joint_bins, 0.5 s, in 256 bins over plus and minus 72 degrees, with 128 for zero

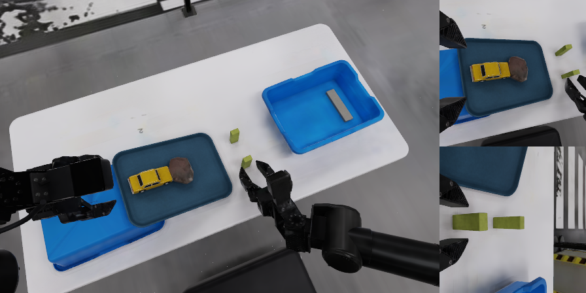R joints -2 -37 54 -107 -45 6 -50, 407 -114 51, 83 4 -56, 4 -100 -1, 43. L joints -51 69 -52 -129 2 42 -71, 428 220 280, 18 -29 -94, -97 13 -22, 65. Camera 237 48 817, 33 -12 -94, -35 -94 0

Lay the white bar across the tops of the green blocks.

130 100 113 96 93 145 119 108 128 128 128 128 128 128 128 160
